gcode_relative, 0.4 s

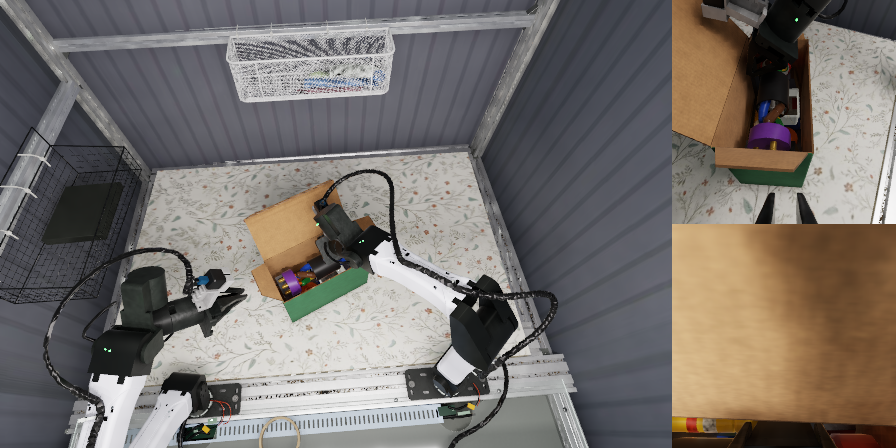R 341 -40 151, 54 27 -80, 45 -89 0, 34. L 173 155 256, 41 -78 -47, -89 -46 -1, 12. Camera -87 -37 962, 51 -2 -86, -7 -100 -1

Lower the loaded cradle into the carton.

T1 G91 G1 X6.8 Y4.6 Z2.0 A-0.1 B0.1 C11.7 S0.0
T2 G91 G1 X0.0 Y0.0 Z0.0 A0.0 B0.0 C0.0 S11.6
